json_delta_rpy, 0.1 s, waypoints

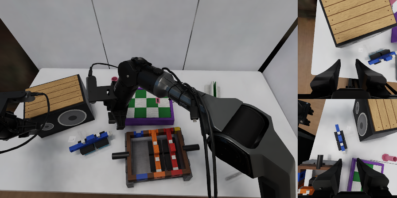R 304 117 153, 0 42 -91, 97 22 10, 43. L 243 378 152, 34 2 -94, 7 -100 1, 43. Camera 3 -16 637, 61 1 -79, 1 -100 0

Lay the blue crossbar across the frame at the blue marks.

{"right": {"position": {"x": -40.3, "y": 47.8, "z": -19.1}, "rotation": {"roll": 0.7, "pitch": -0.3, "yaw": 13.9}, "grip": 0.44}, "left": {"position": {"x": -4.3, "y": 36.0, "z": 16.0}, "rotation": {"roll": 1.4, "pitch": -4.4, "yaw": 12.4}, "grip": 0.44}}
